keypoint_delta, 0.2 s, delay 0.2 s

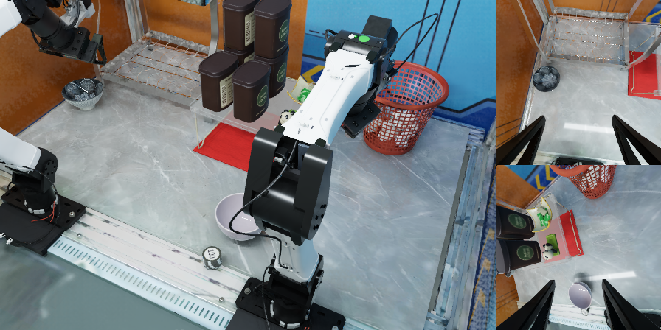R 175 550 719, -1 86 51, 66 39 -64, 66. L -379 554 966, 20 81 54, 93 1 -36, 94. Camera 807, 0 68 73, 100 0 0

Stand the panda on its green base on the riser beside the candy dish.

R497498471521509501559474519 L500500500496500502504500499
